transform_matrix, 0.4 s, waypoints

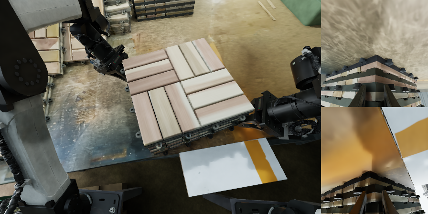R 242 -195 47, 11 45 -89, -95 32 5, 24. L 394 168 63, -19 -52 -84, 95 -33 -1, 27. Camera 72 15 453, 46 8 -89, 5 -100 -6
right matrix: -0.304 -0.947 0.107 0.242 -0.833 0.318 0.453 -0.195 -0.463 0.049 -0.885 0.047; gripper: 0.024
left matrix: 0.267 0.945 -0.187 0.394 0.792 -0.326 -0.516 0.168 -0.549 -0.011 -0.836 0.063; gripper: 0.027

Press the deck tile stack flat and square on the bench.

right matrix: -0.286 -0.952 0.111 0.243 -0.827 0.303 0.474 -0.195 -0.485 0.044 -0.874 0.049; gripper: 0.039
left matrix: 0.259 0.942 -0.212 0.390 0.774 -0.334 -0.537 0.166 -0.577 -0.025 -0.816 0.067
